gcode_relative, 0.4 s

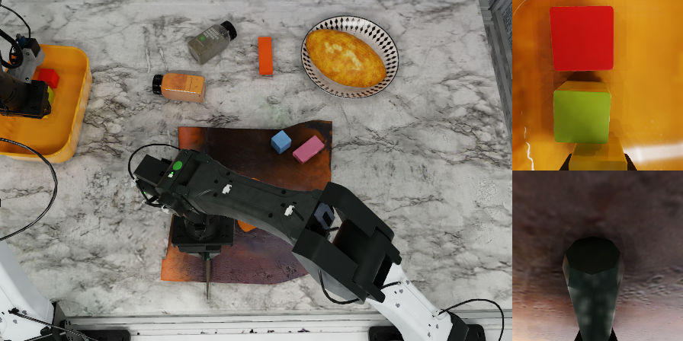R 167 75 20, -30 -1 -95, 0 -100 1, 12. L 460 419 32, 25 -5 -97, -12 -99 2, 29. Camera 4 3 863, 36 -2 -93, -1 -100 2

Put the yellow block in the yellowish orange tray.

T1 G91 G1 X0.3 Y-0.1 Z-0.5 A0.0 B0.0 C0.0 S0.0
T2 G91 G1 X0.3 Y0.5 Z-0.1 A0.0 B0.1 C-0.3 S0.0
